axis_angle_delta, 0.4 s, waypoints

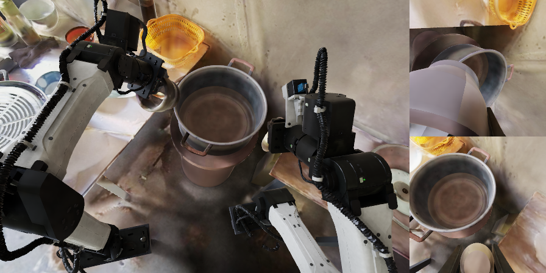R 178 -241 260, 70 -6 -71, -9 -100 0, 33. L 385 13 225, 39 -48 -79, 58 -54 61, 21. Camera -28 4 727, 40 -13 -91, -20 -98 5

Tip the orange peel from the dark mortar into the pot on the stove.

right gripper: 0.0
left position: 1.0 -3.9 3.6; rotation: -0.65 -0.76 -0.01 13.6; gripper: 0.0
